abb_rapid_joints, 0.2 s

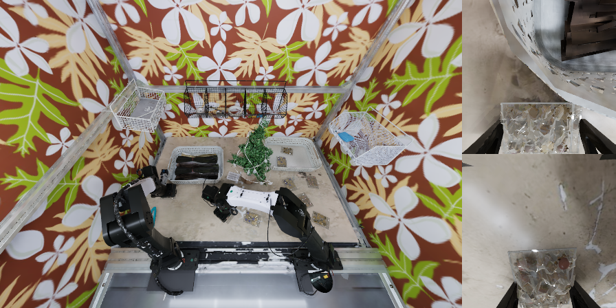R joints 64 132 103 -61 1 14, 194 91 13, 1 0 -100, 77 -64 1, 52. L joints 24 97 50 -25 7 19, 312 420 15, 31 1 -95, 3 -100 0, 75. Camera -47 67 800, 63 0 -78, 0 -100 0
T_ROB_R: MoveAbsJ [63.9,131.9,103.3,-60.9,1.5,13.6], vmax, fine, tool0;
T_ROB_R: g_MoveTo 52.2;
T_ROB_L: MoveAbsJ [24.3,97.4,49.7,-25.4,7.0,19.5], vmax, fine, tool0;
T_ROB_L: g_MoveTo 74.7;

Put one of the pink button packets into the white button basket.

T_ROB_R: MoveAbsJ [62.8,130.1,104.7,-65.4,0.6,12.0], vmax, fine, tool0;
T_ROB_R: g_MoveTo 35.3;
T_ROB_L: MoveAbsJ [22.4,89.9,50.5,-35.2,6.0,18.3], vmax, fine, tool0;
T_ROB_L: g_MoveTo 34.6;
